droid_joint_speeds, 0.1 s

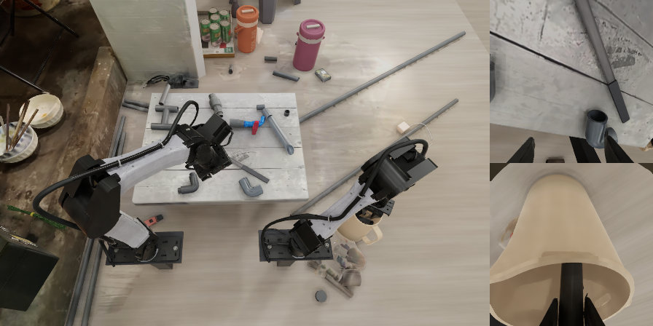R joints -61 123 63 -37 12 -25, 124 -515 202, -22 0 -97, -55 -83 12, 22. L joints -43 86 60 -48 3 -71, 226 12 379, 18 -22 -96, 44 -85 28, 58. Camera -178 -49 1177, 47 -3 -88, -3 -100 2

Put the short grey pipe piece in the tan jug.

[-0.01, 0.11, 0.02, 0.11, -0.02, -0.02, 0.90, 0.40, -0.08, 0.06, -0.37, -0.04, 0.43, 0.36]
